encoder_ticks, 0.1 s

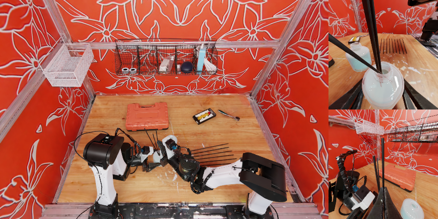R joints 67 100 40 61 28 0, 252 92 191, 78 63 0, 63 -78 0, 2. L joints -11 114 16 74 66 23, 251 102 42, 21 -96 -17, -98 -21 0, 68. Camera -130 69 877, 65 0 -76, 0 -100 0
2815,3191,2508,2740,2363,2046,2,1923,3348,2228,2886,2800,2315,68

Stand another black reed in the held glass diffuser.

2815,3212,2498,2769,2358,2047,0,1923,3348,2228,2886,2800,2315,59
